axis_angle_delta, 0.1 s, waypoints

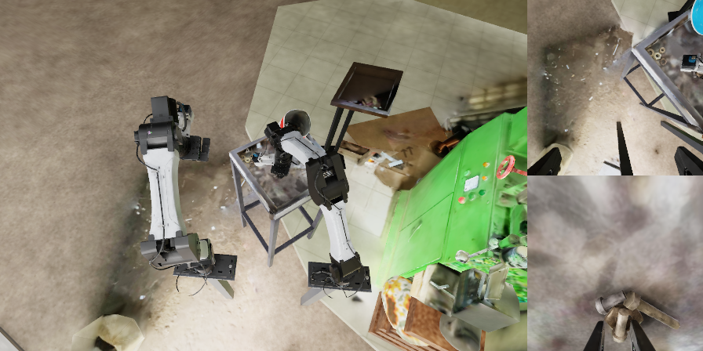R 376 -10 18, -1 -1 -100, 98 -20 -1, 22. L 268 271 302, 47 -1 -88, -1 -100 1, 95. Camera -191 20 988, 50 3 -87, 8 -100 1

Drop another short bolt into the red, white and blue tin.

right position: 0.0 0.1 -0.3; rotation: 0.78 -0.61 -0.16 0.6; gripper: 1.7
left position: 0.0 0.0 0.0
